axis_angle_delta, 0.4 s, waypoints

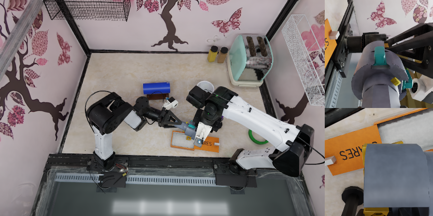R 143 -138 166, 0 1 -100, 40 91 1, 30. L 165 -31 145, -38 -92 0, -2 1 100, 34. Camera -130 20 875, 46 3 -89, 3 -100 -2

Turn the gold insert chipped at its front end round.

right position: 0.0 -0.1 3.1; rotation: -0.51 0.86 0.06 0.5; gripper: 2.9
left position: 0.0 0.1 -0.4; rotation: 0.64 0.77 -0.02 1.2; gripper: 0.0
